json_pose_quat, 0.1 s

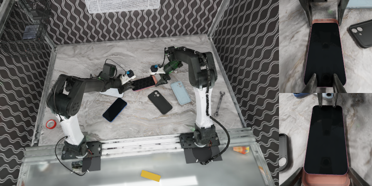R 381 -115 16, -20 72 -66, 97 26 -1, 75. L 347 24 33, 18 -78 -60, -97 -23 1, 26. Camera -127 4 848, 46 -2 -89, -8 -100 -2
{"right": {"position": [0.381, -0.115, 0.016], "rotation": [0.330, -0.558, -0.721, -0.246], "gripper": 0.075}, "left": {"position": [0.347, 0.024, 0.033], "rotation": [0.281, 0.704, -0.553, 0.348], "gripper": 0.026}}

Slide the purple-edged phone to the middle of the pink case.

{"right": {"rotation": [0.331, -0.559, -0.720, -0.246], "gripper": 0.035}, "left": {"position": [0.347, 0.026, 0.018], "rotation": [0.273, 0.717, -0.549, 0.331]}}
